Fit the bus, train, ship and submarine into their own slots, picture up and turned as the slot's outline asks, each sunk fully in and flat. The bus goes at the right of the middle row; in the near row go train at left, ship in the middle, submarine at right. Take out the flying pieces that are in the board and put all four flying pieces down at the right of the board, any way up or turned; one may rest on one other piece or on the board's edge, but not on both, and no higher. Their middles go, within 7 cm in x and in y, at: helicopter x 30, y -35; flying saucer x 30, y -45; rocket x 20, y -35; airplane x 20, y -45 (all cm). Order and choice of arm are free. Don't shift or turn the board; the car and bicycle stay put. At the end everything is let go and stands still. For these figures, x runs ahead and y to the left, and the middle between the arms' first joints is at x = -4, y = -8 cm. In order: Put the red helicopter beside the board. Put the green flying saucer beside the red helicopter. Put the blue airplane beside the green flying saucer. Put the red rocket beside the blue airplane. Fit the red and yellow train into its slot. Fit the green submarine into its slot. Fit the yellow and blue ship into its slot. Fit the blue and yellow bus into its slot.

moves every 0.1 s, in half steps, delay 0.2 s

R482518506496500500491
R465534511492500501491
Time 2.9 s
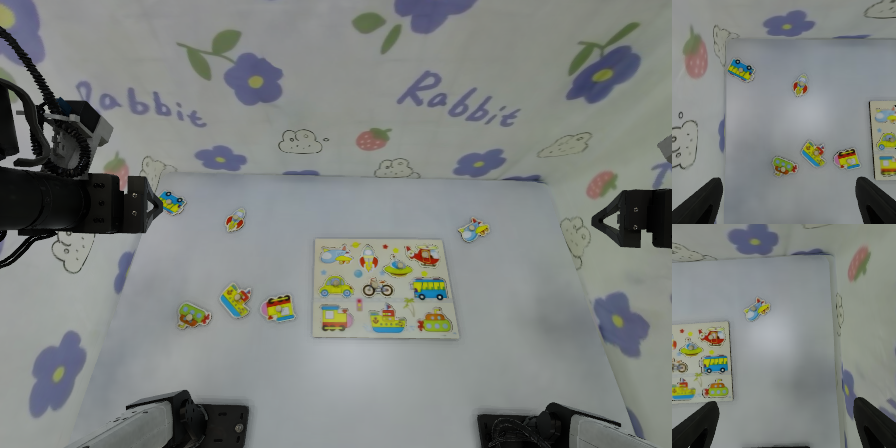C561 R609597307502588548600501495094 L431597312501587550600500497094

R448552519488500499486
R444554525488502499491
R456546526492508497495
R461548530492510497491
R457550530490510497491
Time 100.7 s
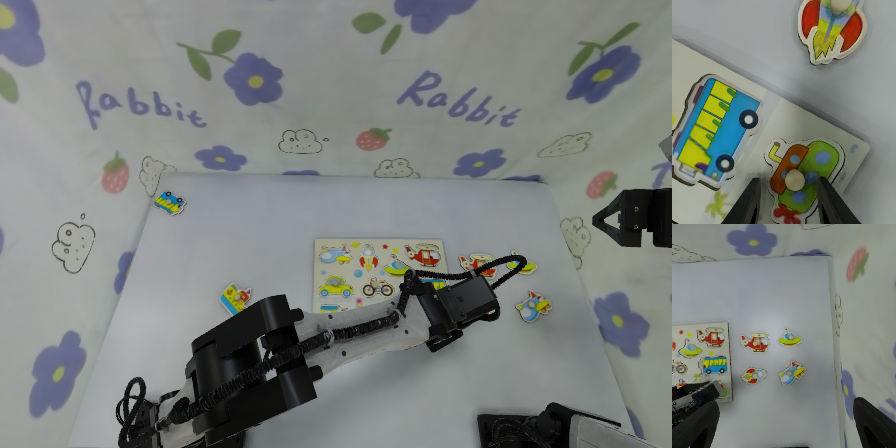C561 R609597307502588548600501494094 L554668288529594518547503412040

L427400517501500490500
L413436512498502496500
L410458507
L412464504498506496500
L442458504499506492500
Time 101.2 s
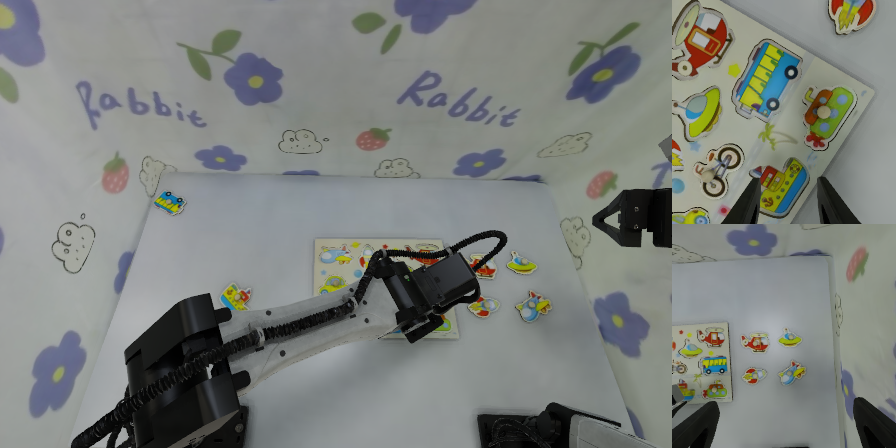C561 R609597307502588548600501494094 L539657290527595517549502413040

L448452507501506490500
L444454507501506490500
L422462505499504494500
L444458505501504492500
L444460505501504492500
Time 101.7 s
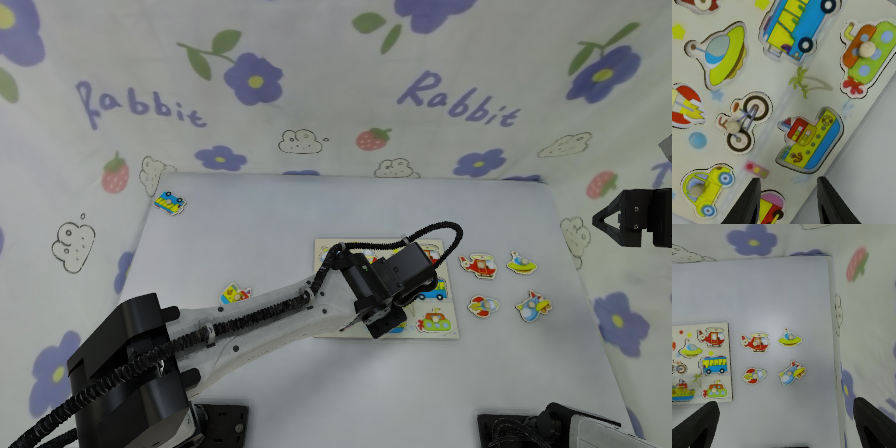C561 R609597307502588548600501494094 L526658291523596514549501413040

L440464504501506492500
L420468504501506494500
L442466504503506492500
L444466503503506492500
L440470502501506494500
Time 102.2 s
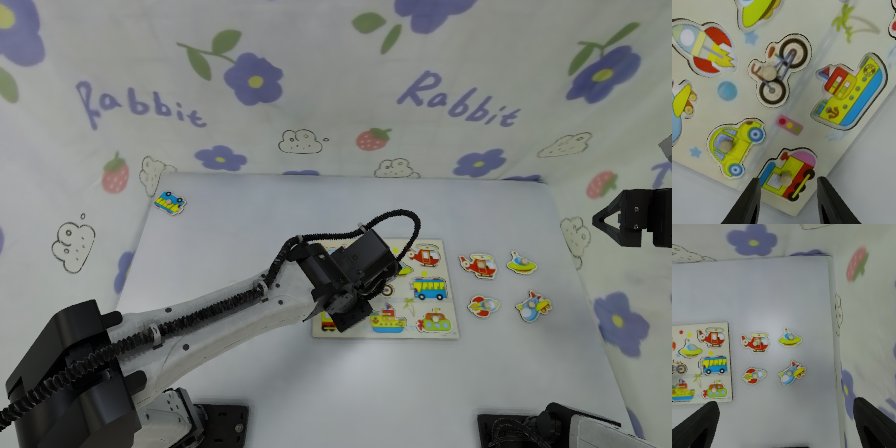C561 R609597307502588548600501494094 L511657293519597512550501413040

L420474506500506496500
L442470504501506494500
L442472500501508494500
L438476498502508496500
L418480500500506496500
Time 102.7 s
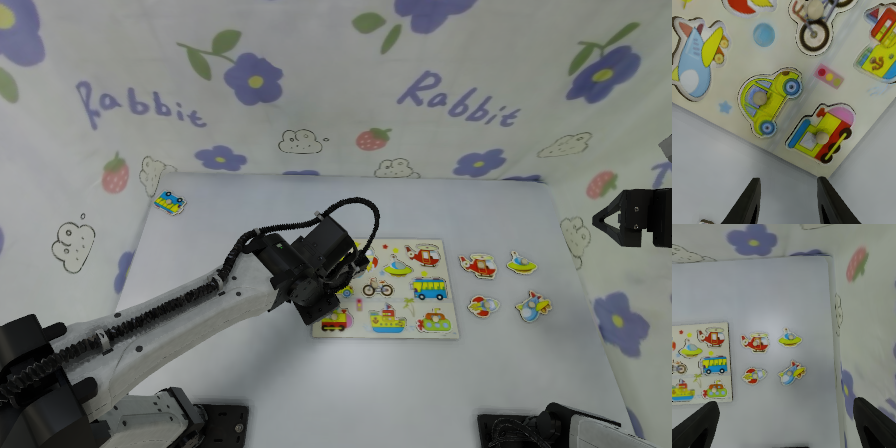C561 R609597307502588548600501494094 L497657295516598510551501414040

L440478500502506496500
L441478496502508496500
L437482496502510496500
L419484496500508498500
L440482498502506496500
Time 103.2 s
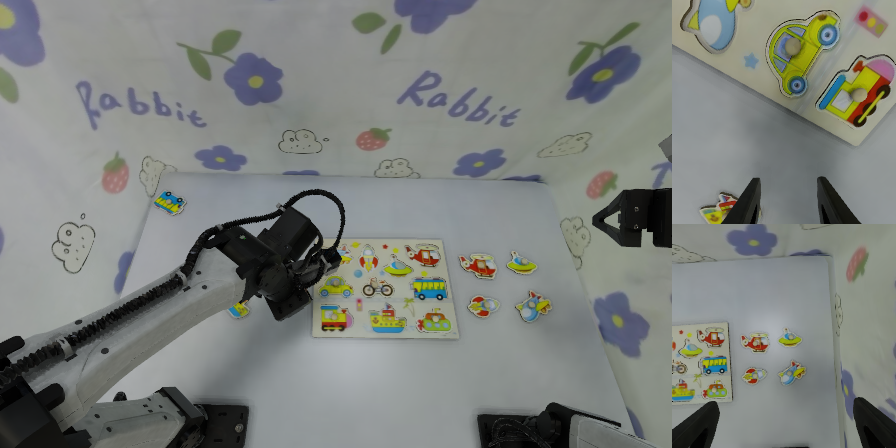C561 R609597307502588548600501494094 L482657296513599507550500414040

L445484495502510498500
L439490494502510498500
L423494495502508498500
L443490495502508498500
L457492494504510498500
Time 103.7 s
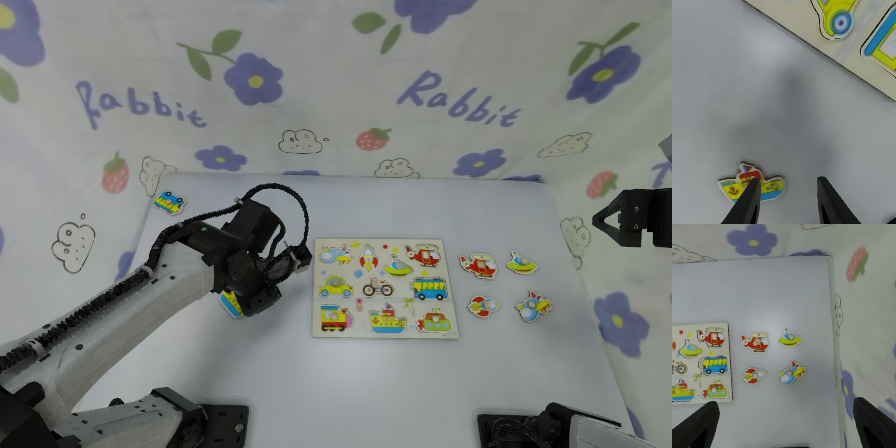C561 R609597307502588548600501494094 L469658297510599504551499414040

L465494495504510498500
L461498496504508498500
L464498497504506498500
L476496496506506497500
L484498498506506497500
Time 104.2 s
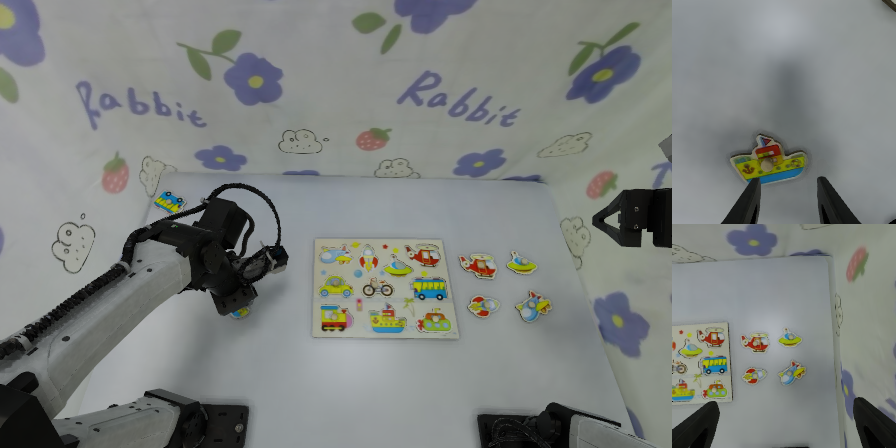C561 R609597307502588548600501494094 L458660298508600502551498414040

L488500499506506497500
L488502503508504497500
L490504505508504497500
L491506507508504497500
L491508509508502497500
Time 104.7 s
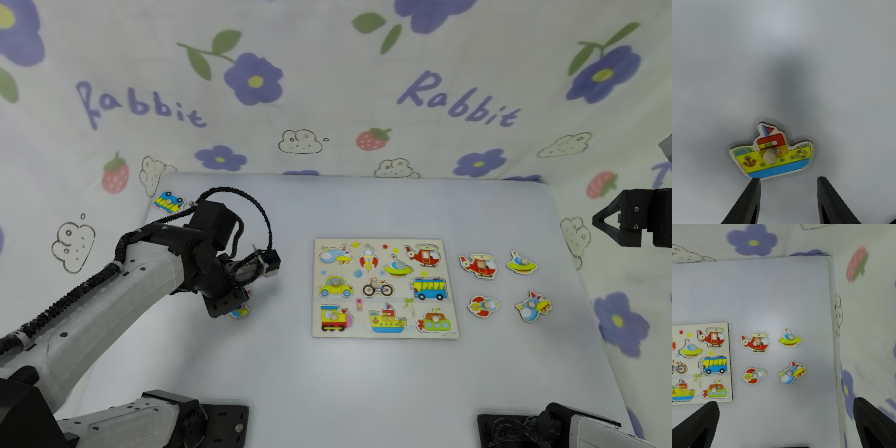C561 R609597307502588548600501494094 L455662296507600500549496413040

L493504509508502497500
L497502508508502497500
L499498508508502497500
L501496508508502497500
L501496506508502497500
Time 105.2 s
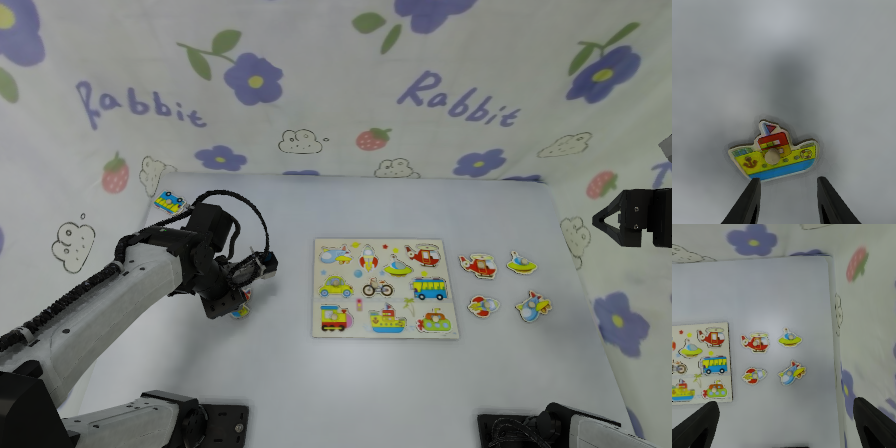C561 R609597307502588548600501494094 L454663296507600500549497413040

L501496506508502497500
L501496506508500497500
L501492506508500497500
L503490506506500497500
L502490504
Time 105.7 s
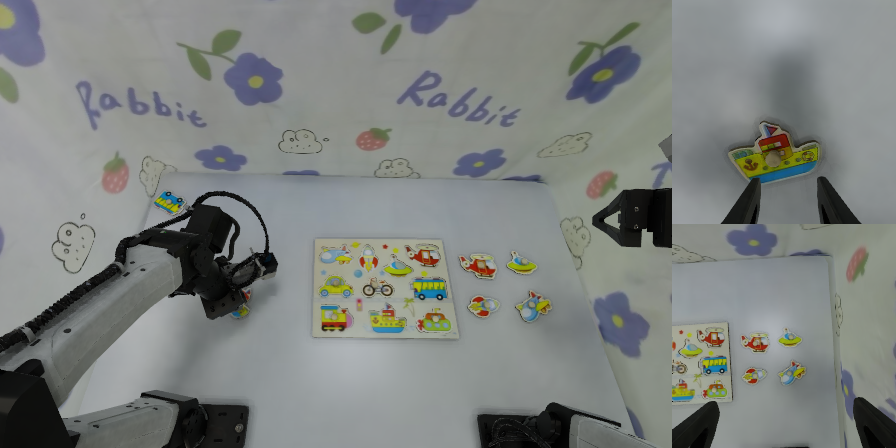C561 R609597307502588548600501494094 L453664297507600501548498412040

L502494504
L502496502
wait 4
L499510506
L497518508
L497526510
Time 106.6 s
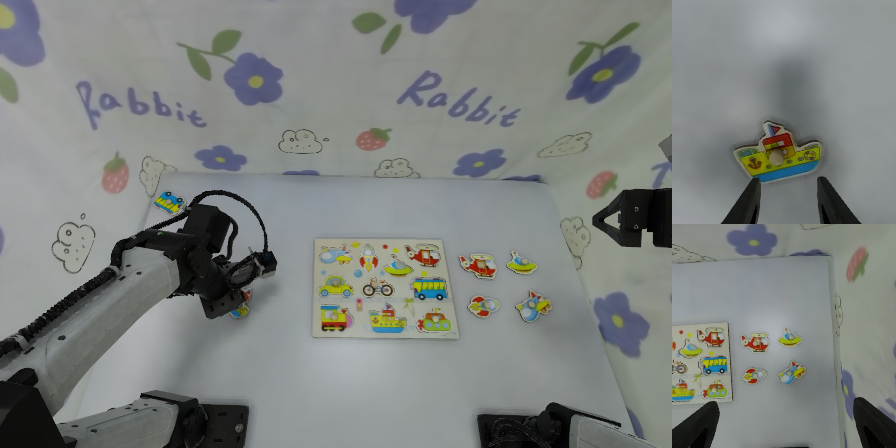C561 R609597307502588548600501494094 L453663297508600503548499412040

L497532506
L496536502
L496538500494500501500
L496536502
L498534498
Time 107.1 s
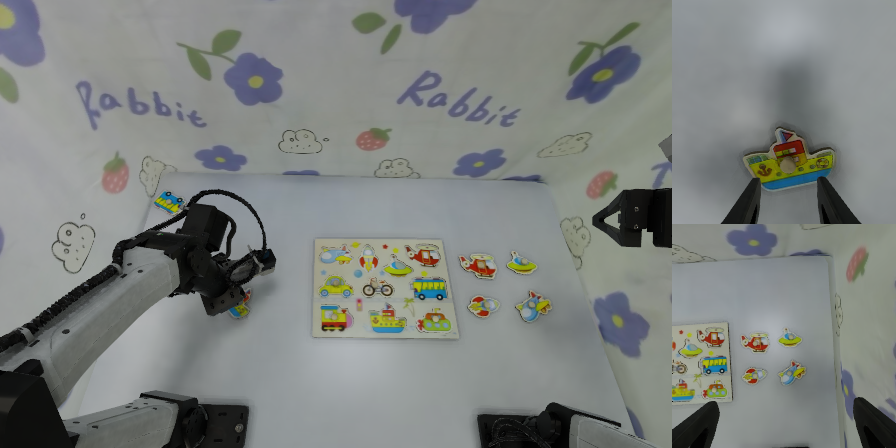C561 R609597307502588548600501494094 L453666300509599506549501413040

L500532496494502503500
L499528494494502503500
L499524494494502503500
L499522492492502503500
L499520490492502503500
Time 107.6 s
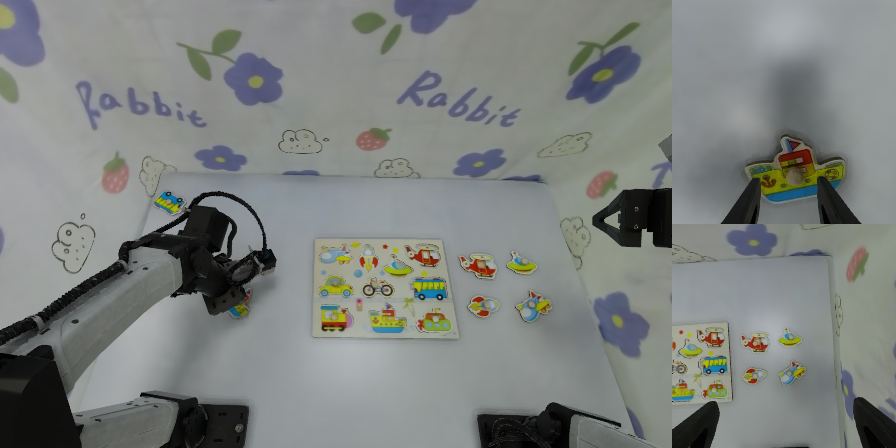C561 R609597307502588548600501494094 L453668301509599507549502413040

L499520490492502503500
L499520490492500503500
L499518490492500501500
L499510492
hold
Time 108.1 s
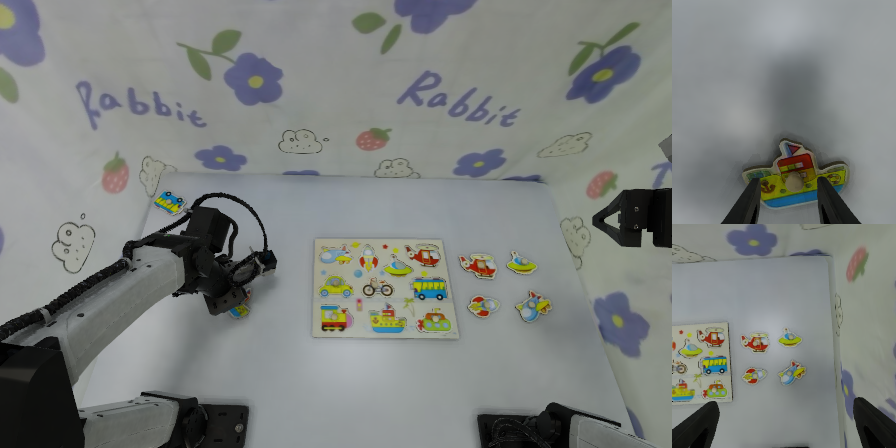C561 R609597307502588548600501494094 L452669300509600505548500412040

hold
hold
L500500500500500500460
L500500500500500500460
L500500500500500500482
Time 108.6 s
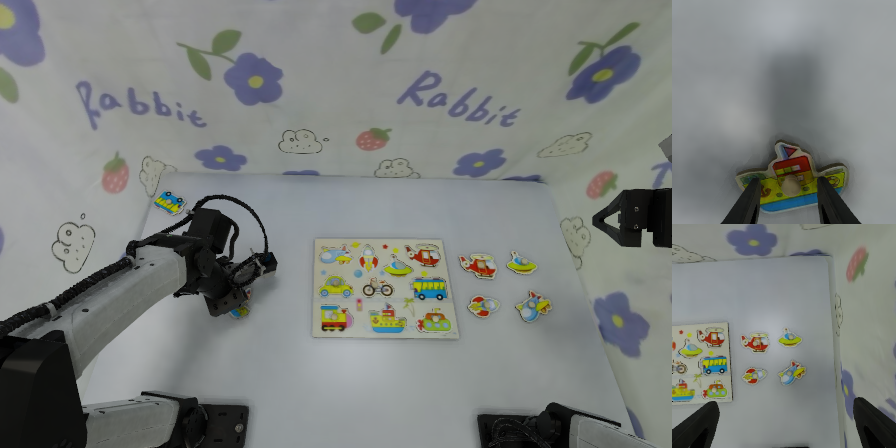C561 R609597307502588548600501494094 L452670300508600503548499412030

L500500500500500500489
L500500500500500500489
L500500500500500500489
L500490500
L500480500
L500466500
L500452500
L516426502502494500490
L532406503504486500490
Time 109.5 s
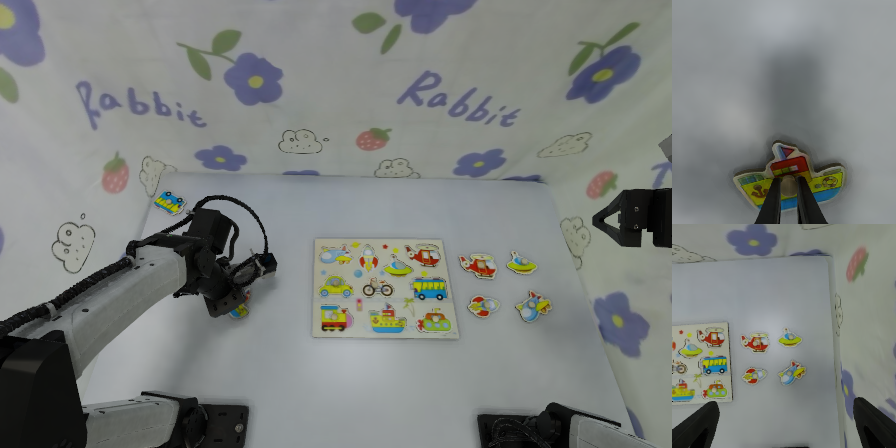C561 R609597307502588548600501494094 L452670299508600502548498412012

L558414496504478500490
L573432487500472500490
L574452479498468502490
L575462483498464502490
L575466491500460504490
